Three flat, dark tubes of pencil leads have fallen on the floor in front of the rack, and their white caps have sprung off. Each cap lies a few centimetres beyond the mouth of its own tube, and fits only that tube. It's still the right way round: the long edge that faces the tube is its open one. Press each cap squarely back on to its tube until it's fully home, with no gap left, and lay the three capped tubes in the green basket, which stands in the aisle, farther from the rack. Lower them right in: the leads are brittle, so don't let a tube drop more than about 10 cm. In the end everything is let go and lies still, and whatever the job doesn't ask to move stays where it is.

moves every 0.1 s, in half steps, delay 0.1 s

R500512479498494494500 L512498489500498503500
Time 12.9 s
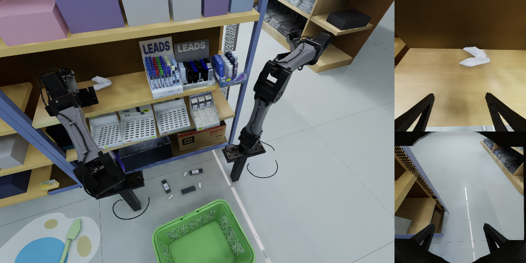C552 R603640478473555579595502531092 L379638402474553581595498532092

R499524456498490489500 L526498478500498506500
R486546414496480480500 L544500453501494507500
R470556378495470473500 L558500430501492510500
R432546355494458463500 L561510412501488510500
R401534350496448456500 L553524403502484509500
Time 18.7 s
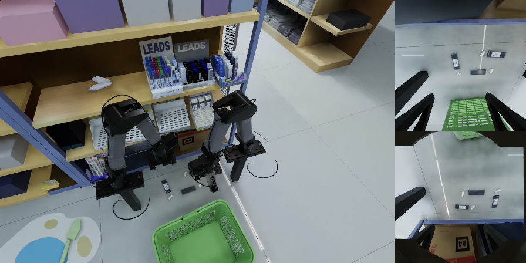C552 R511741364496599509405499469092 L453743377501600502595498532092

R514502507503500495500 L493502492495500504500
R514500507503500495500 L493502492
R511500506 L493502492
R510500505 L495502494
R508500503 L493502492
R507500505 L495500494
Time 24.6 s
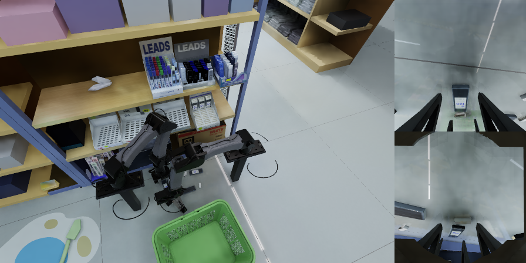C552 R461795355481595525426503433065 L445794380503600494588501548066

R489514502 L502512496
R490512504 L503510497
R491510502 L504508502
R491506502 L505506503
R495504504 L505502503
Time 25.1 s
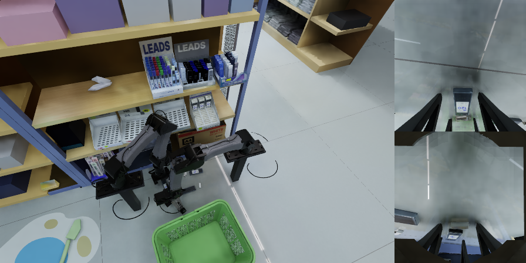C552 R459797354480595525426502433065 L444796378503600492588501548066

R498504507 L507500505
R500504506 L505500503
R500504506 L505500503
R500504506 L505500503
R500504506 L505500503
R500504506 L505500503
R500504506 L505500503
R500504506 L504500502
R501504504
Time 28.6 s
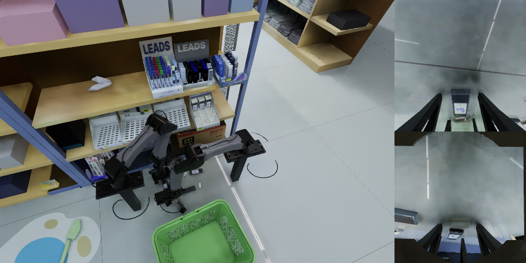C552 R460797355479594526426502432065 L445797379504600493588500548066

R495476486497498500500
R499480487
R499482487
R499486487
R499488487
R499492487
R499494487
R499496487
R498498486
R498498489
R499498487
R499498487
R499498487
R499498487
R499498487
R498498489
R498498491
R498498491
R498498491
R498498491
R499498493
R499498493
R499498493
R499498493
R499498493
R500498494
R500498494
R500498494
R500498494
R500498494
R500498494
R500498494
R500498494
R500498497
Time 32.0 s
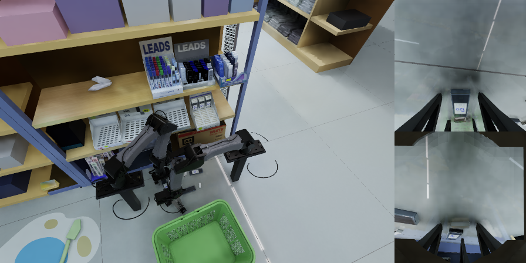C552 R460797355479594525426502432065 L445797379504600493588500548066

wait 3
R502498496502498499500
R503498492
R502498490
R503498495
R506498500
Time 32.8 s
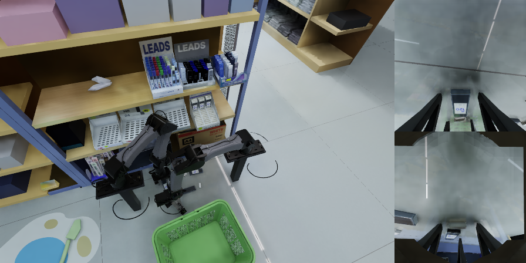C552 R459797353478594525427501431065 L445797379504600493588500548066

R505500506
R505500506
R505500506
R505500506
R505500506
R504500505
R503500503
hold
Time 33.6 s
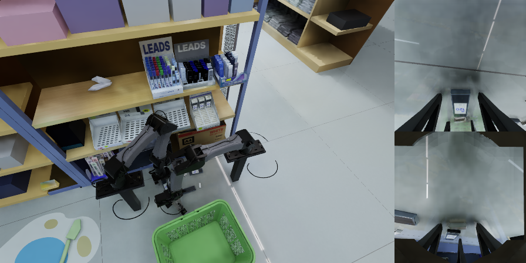C552 R460797353479594525428502431065 L445797379504600493588500548066

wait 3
R498500504
R498500507
R497500508
R498500510
R497500508
R498500507
R498500507
R498500507
R498500507
R498500507
R498500507
R498500507
R498500507
R500500506
R498500504
hold
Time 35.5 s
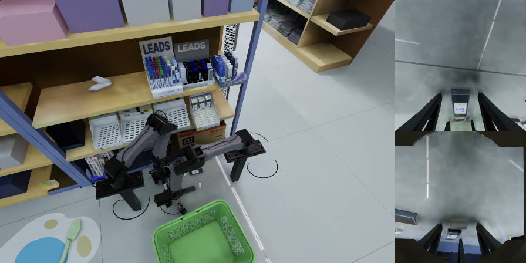C552 R460797354479595525427502431065 L445797379504600493588500548066

hold
hold
hold
hold
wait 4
R502500499500500500460 L500500500500500500460
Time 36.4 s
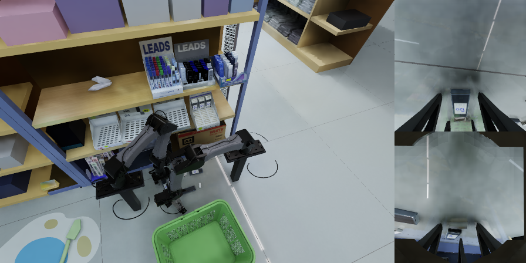C552 R460797354479595525427502431065 L445797379504600493588500548066

R500498497500500500460 L500500500500500500460
R500498497500500500460 L500500500500500500460
R500498497500500500469 L500500500500500500469
R502500499500500500469 L500500500500500500470
R500500497500500500469 L500500500500500500470
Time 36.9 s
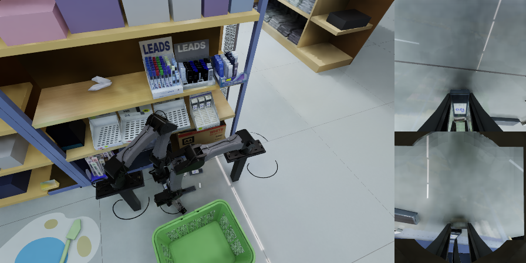C552 R460797354479595525428503431032 L445797379504600493588500548032

R488476492498500504490
R477456489495500507490
R475450487495500507490
R472450490495508507490 L500500500500506500490
R465450491497516508490 L500500500500512500490
R469460498498530504490 L500500500502516499490
R474468507498542501490 L500500500502522499490
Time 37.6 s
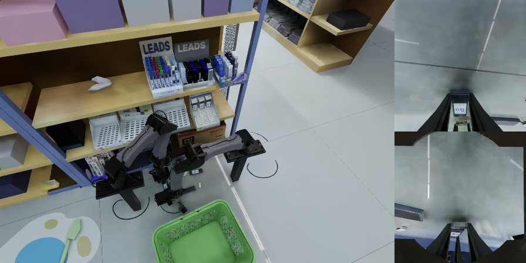C552 R461795355481595526426504433032 L445797379504600493588500547032

R467474505500552503490 L499502498502522499490
R471486509501556502490 L496504498500520500490
R488502513503548497490 L493506495501516502490
R513518521505540493490 L490508495500512503490
R531520526506528489490 L492508494500508503490
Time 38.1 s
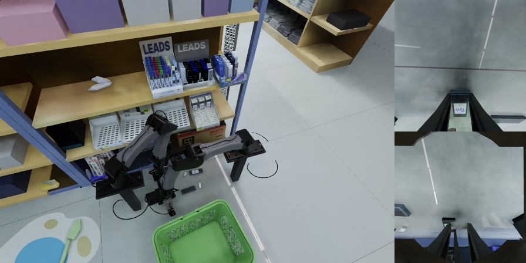C552 R452792353483595527412497453032 L445797379504600493592499540032

R528518520508520491490 L491510492500508503490
R516514512506512495490 L486510491498506504490
R504510507504510499490 L486510491498506504490
R502510506504508499490 L486510491498506504490
R502510506504506499490 L487510488498508504490
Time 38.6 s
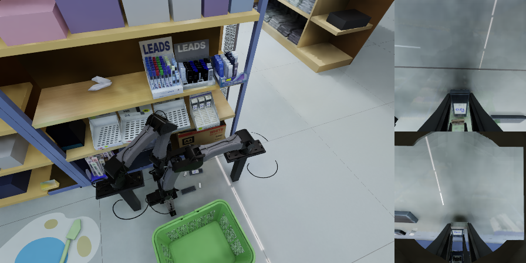C552 R455795355489595530408502460032 L445797379504600493592499539032

R504510507504506499490 L487510488498508504490
R505508506504506499490 L487510488498508504490
R504504507504506499490 L486510491498506504490
R502502506503506500490 L485510489498506504490
R501500504503506500490 L485510489498506504490
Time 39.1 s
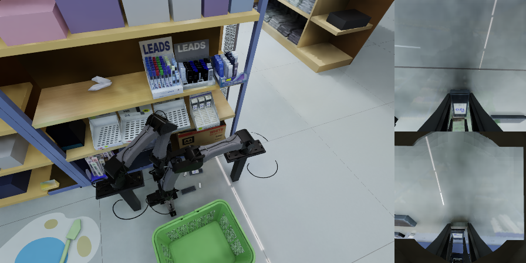C552 R455797356489595530408502460032 L445797379504600493592499539032

R501500504503506500490 L487510488498508504490
R501500504503506500490 L488510489498508504490
R501500504503506500490 L488510489498506504490
R501500504503506500490 L485510489498506504490
R502500506 L485510489498506504490
R502500506 L487510488498506504490
R504500505 L487510488498508504490
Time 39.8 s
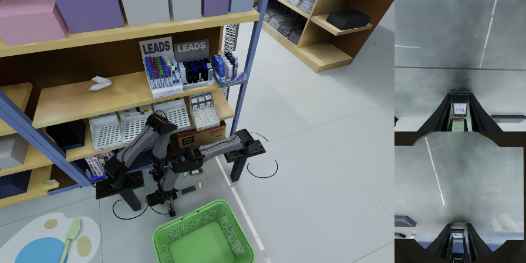C552 R455797355489595530407501462032 L445797379504600493592499539032

R502500506 L487510488498506504490
R501500504 L486510491498506504490
R501500504 L486510491498506504490
R501500504 L487510488498506504490
R501500504 L487510488498506504490
R501500504 L487510488498506504490
R501500504 L486510491498506504490
R501500504 L486510491498506504490
R501500504 L485510489498506504490
L487510488498506504490
L487510488498506504490
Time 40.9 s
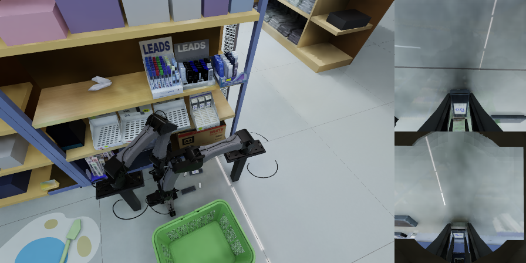C552 R455797356490595531407502463032 L445797379504600493592499539032

L488510489498506504490
L485510489498506504490
L487510488498506504490
R497498503 L487510488498506504490
R493496504 L488510489498506504490
R491496511501502502490 L486510491498506504490
R490496516503502503490 L485510489498506504490
R495498515 L485510489498506504490
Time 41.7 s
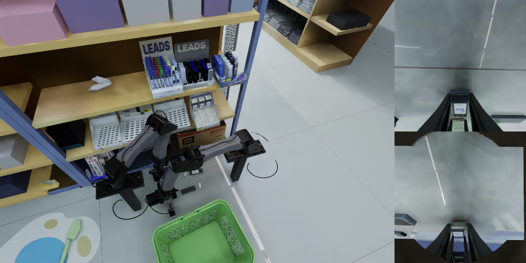C552 R454796357489594532407502463032 L445797379504600493592499539032

R495498512504500502490 L487510488498506504490
R495498515 L488510489498506504490
R495498515 L487510488498506504490
R495498515 L485510489498506504490
R495498515 L485510489498506504490
R495498515 L488510489498506504490
R495498515 L488510489498506504490
R495498515 L487510488498506504490
R495498512 L485510489498506504490
R495498512 L485510489498506504490
R495498512 L488510489498506504490
R495498512 L488510489498506504490
R495498512 L487510488498506504490
R495498512 L485510489498506504490
R502498511504504502490 L485510489498506504490
R508498512504508499490 L488510489498506504490
R509498511504510499490 L487510488498506504490
R515498514506508498490 L487510488498506504490
R519498515506508495490 L485510489498506504490
R523498517506506492490 L488510489498506504490
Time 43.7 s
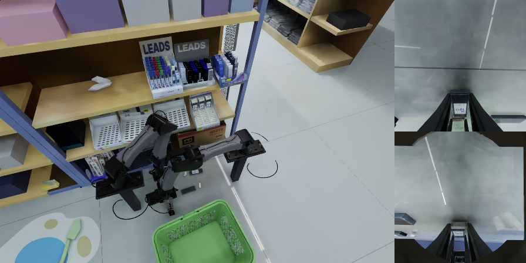C552 R454796357490594532407502464032 L445797379504600493592499539032

R527498519508506491490 L488510489498506504490
R524498519508506491490 L487510488498506504490
R523498517506506492490 L485510489498506504490
R520498517508506493490 L487510488498506504490
R519498515508506493490 L488510489498506504490
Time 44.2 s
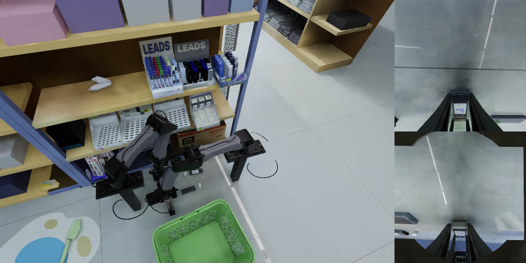C552 R455796358491594532407503465032 L445797379504600493592499539032

R519498515508506493490 L487510488498506504490
R518498514506506495490 L485510489498506504490
R515498514506506495490 L485510489498506504490
R513498512506506498490 L488510489498506504490
R513498512506506498490 L488510489498506504490
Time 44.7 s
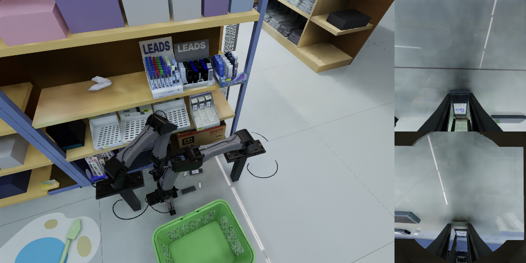C552 R456796358492594533406505465032 L445797379504600493592499539032

R511498512506506498490 L487510488498506504490
R511498512506506498490 L487510488498506504490
R511498512506504498490 L487510488498506504490
R511498512506504498490 L486510491498506504490
R511498512506504498490 L487510488498506504490
R511498512506504498490 L487510488498506504490
R511498512506504498490 L487510488498506504490
R511498512506504498490 L488510489498506504490
R509498511506504498490 L488510489498506504490
R508498509 L488510489498506504490
R505498509 L487510488498506504490
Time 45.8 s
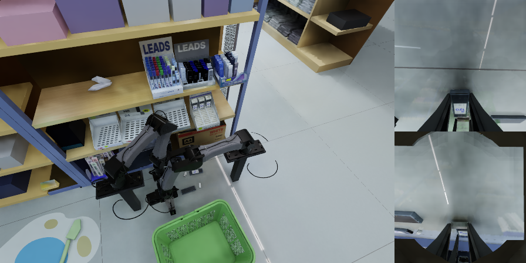C552 R457796359494594534406506467032 L445797379504600493592499539032

R504498507 L487510488498506504490
R502498506 L487510488498506504490
R501498507 L487510488498506504490
R503498503 L489508491498504504490
R504500499503500500490 L491508492
R505500493 L493506495498502501490
R505500488500500500490 L496502495
R507500486 L496502495
R507500483 L499502498500502500490
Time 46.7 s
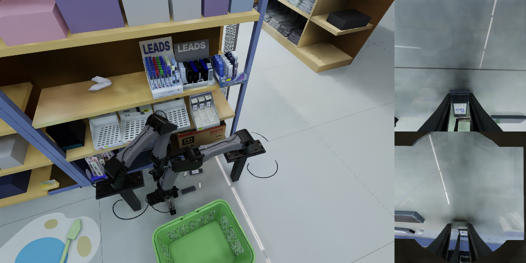C552 R457796359495594534405506468032 L445797379504600493592499539032

R506500479 L500500500
R506500479
R504500480
R503500479
R503500479
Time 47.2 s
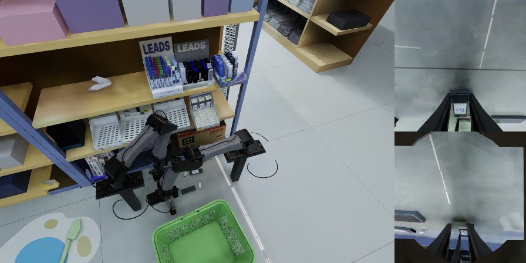C552 R458796359495594535405507468032 L445797379504600493592499539032

R503500479
R503502479
R503500479
R503500479
R503500479
R503500479
R503500479
R503500479
R503500479
R503502479
R500502479
R500502479494498500490
R500504479494498500490
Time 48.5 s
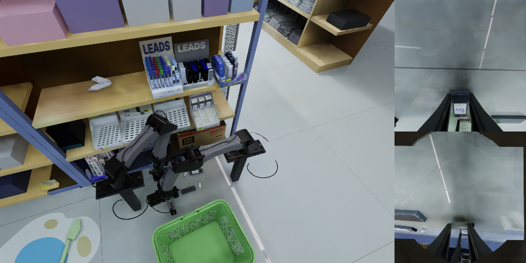C552 R458796359495593537405507468032 L445797379504600493592499539032

R500502479494498500490
R500504479494498500490
R500502479493498501490
R500502479492498499490
R500502479492498499490
R500502479493498501490
R500502479493498501490
R500504479492498499490
R488480474491498502490
R478460469490498506490 L500500500
R474454467490498506490
R481454466488496505490
R481456463486496505490
R485464465484494503490
R483476462484490503490
R474482459483488507490 L500502500
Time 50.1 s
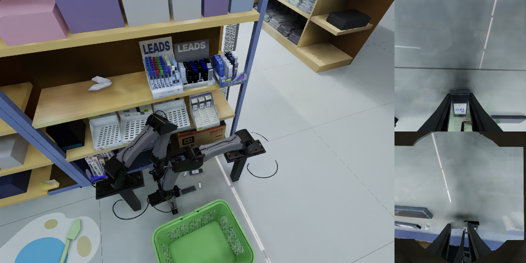C552 R461794360497592538406510468032 L445797379504600493592499539032

R465486454481486509490
R463492452479488510490 L499502498
R459496451479488510490 L497504497500500500490
R462496451479490510490 L497504497
R460500455482490513490 L496504498
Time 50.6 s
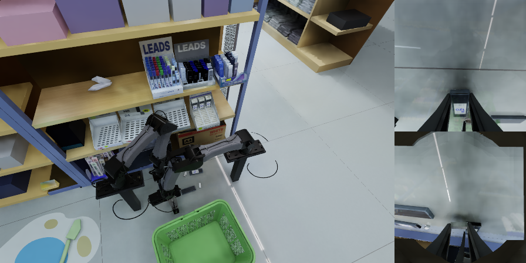C552 R461795361497592538407511466032 L445797379504600493592499539032

R459504456483492514490 L495506497
R460506458483492514490 L496506495
R466510461485492510490 L496506495
R473514463485492508490 L497506497
R477516464487492506490 L496506495
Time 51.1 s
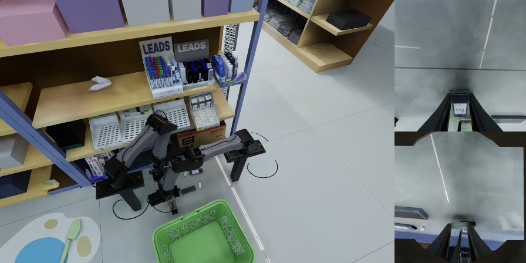C552 R459795360493593537407507465032 L445797379504600493592499539032

R482512468487492506490 L496506495
R482508468487492506490 L496504495
R482506468487492506490 L497506497
R482506468488492505490 L496506495
R484506469488492505490 L496506495
R485506468488492505490 L496506495
R485506468488492505490 L496506495
R484506469488492505490 L497506497
R484506466488492505490 L496506495
R485506468488492505490 L496506495
R484506469488492505490 L496506495
R484506469488492505490 L497506497
R482506468488492505490 L496506495
R482506468488492505490 L495504497
R485506468488492505490 L495504497
R485504468488494505490 L496506495
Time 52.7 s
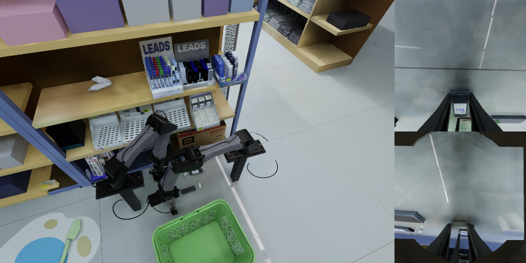C552 R458796359493593537407507465032 L445797379504600493592499539032

R485504468488492505490 L496506495
R485504468488492505490 L497506497
R485504468488492505490 L497506497
R485504468488492505490 L496506495
R484504469488494505490 L495504494
R484504469488494505490 L496504495
R483504472488496505490 L497506497
R483502472488496505490 L497506497
R483502472488496505490 L496506495
R483502472488496505490 L496506495
R483502472488496505490 L496504495
R483502472488496505490 L496506495
R485502473488496505490 L496506495
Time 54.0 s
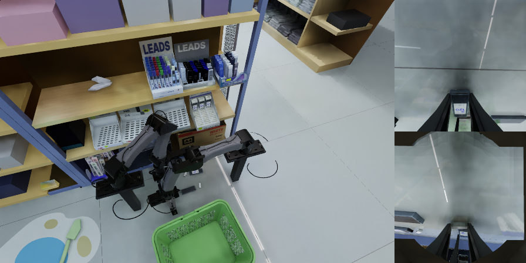C552 R457797359492593536407506464032 L445797379504600493592499539032

R494502478490498501490 L496506495
R504502486493498498490 L496506495
R506502489495498497490 L496506495
R508502491 L496506495
R511502491 L496506495
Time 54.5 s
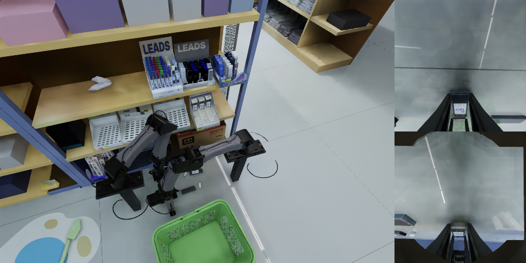C552 R455797357488594533407502462032 L445797379504600493592499539032

R511502491496500495490 L496506495
R512502492496500495490 L497506497
R512502492496500495490 L497506497
R507500499499504498490 L496506495
R503500503500506500490 L496504495
R499500508500508503490 L496504495
R498498513503510503490 L497506497
R499498520504512505490 L497506497
R502498517504512502490 L497506497
R503498519504510502490 L496504495
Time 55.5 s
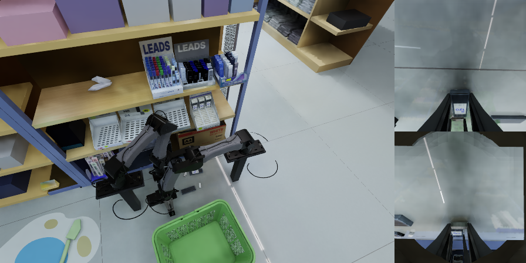C552 R454797357486593533407500463032 L445797379504600493592499539032

R503498521504510502490 L496504495
R503498521504510502490 L496504495
R503498521504510502490 L497506497
R504498520506510500490 L497506497
R506498522506510500490 L496506495
R506498522506510500490 L496504495
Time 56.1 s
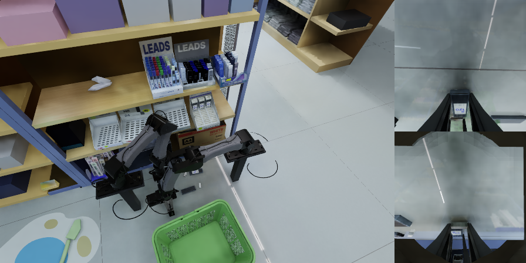C552 R453796357486593533407499463032 L445797379504600493592499539032

R506498522504510499490 L496504495
R506498522504508499490 L497506497
R506498522504508499490 L497506497
R506498522504508499490 L497506497
R506498522504508499490 L496504495
R506498522504508499490 L495504494
R504498520504508499490 L496504495
R504498520504508499490 L496506495
R504498520504506499490 L497506497
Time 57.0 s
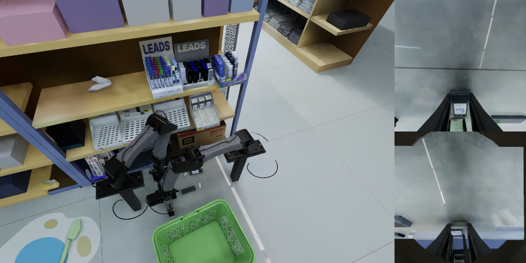C552 R453796357486593533406498465032 L445797379504600493592499539032

R506498519506504498490 L497506497
R506498519506504498490 L496504495
R506498519506504498490 L496504495
R506498519506504498490 L496504495
R506498519506504498490 L497504497
R506498519506504498490 L497506497
R506498519506502498490 L497506497
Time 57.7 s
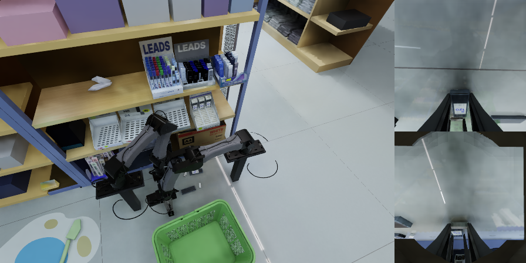C552 R453796357486593533406498466032 L445797379504600493592499539032

R506498519506502498490 L496506495
R506498519506502498490 L496504495
R506498519506502498490 L496504495
R506498519506502498490 L497506497
R510498521507504496490 L496506495
R517498522506508495490 L496504495
R521498524508506493490 L496504495
R525498526509506489490 L496506495
R527498527509504489490 L496506495
R525496526509504489490 L496506495
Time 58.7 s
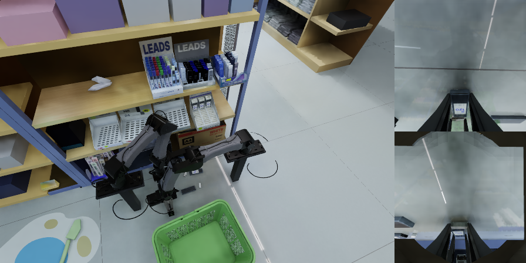C552 R454797358487593534405499467032 L445797379504600493592499539032

R521496524508504491490 L497506497
R521496524508504491490 L497504497
R521496524508504491490 L496504495
R517496522509504492490 L496504495
R516496521508504493490 L496506495
